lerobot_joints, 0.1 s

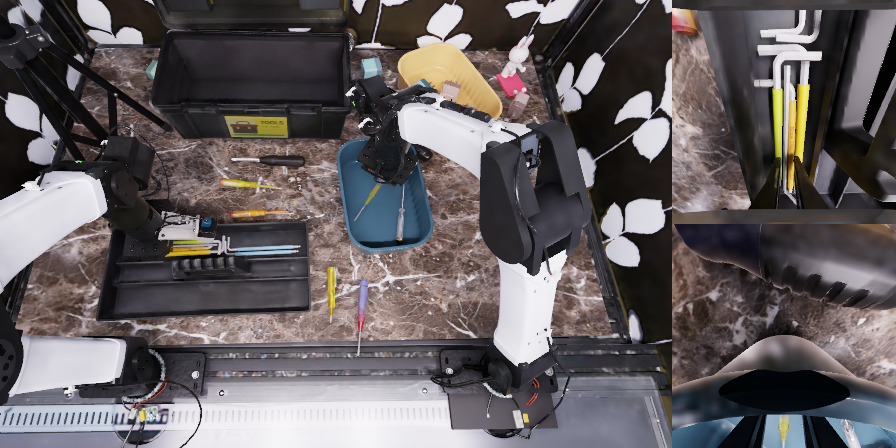R joints 27 124 92 -53 7 60, 387 -126 17, 11 -7 -99, -55 -84 0, 33. L joints -1 85 46 -49 0 87, 230 299 28, 0 0 -100, -100 -4 0, 14. Camera 0 0 700, 38 -3 -93, -1 -100 3
{"right_j1.pos": 27.3, "right_j2.pos": 124.5, "right_j3.pos": 92.0, "right_j4.pos": -53.3, "right_j5.pos": 7.0, "right_j6.pos": 60.1, "right_grip.pos": 35, "left_j1.pos": -0.9, "left_j2.pos": 85.1, "left_j3.pos": 45.9, "left_j4.pos": -48.9, "left_j5.pos": -0.1, "left_j6.pos": 86.6, "left_grip.pos": 15}

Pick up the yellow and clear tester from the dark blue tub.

{"right_j1.pos": 27.1, "right_j2.pos": 124.7, "right_j3.pos": 92.1, "right_j4.pos": -52.9, "right_j5.pos": 7.0, "right_j6.pos": 60.1, "right_grip.pos": 36, "left_j1.pos": -0.9, "left_j2.pos": 85.1, "left_j3.pos": 45.8, "left_j4.pos": -48.9, "left_j5.pos": -0.1, "left_j6.pos": 86.6, "left_grip.pos": 14}
